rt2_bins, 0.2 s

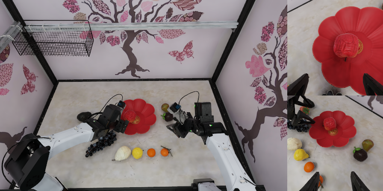R 279 -198 192, 49 58 -65, 77 -64 0, 54. L 355 70 112, 67 -21 -72, -44 -88 -16, 90. Camera -124 -58 889, 64 -1 -77, -2 -100 0

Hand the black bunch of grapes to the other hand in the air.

0 128 128 128 128 128 128 105 112 143 133 127 134 118 6
